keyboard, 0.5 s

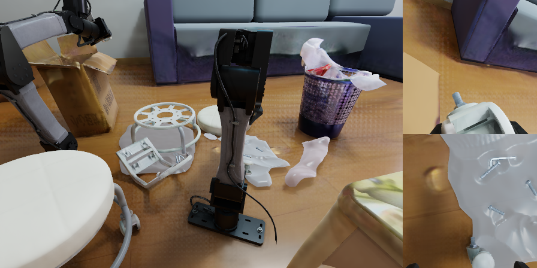R 134 327 654, -5 98 18, 100 5 3, 76. L -413 76 969, 4 24 97, 92 -38 5, 49. Camera 488, 0 50 86, 100 0 0

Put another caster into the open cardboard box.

R> d13 f12 s30 k2 q10 l4 x1 L> a62 r1 w8 k4 q6 j6 x16
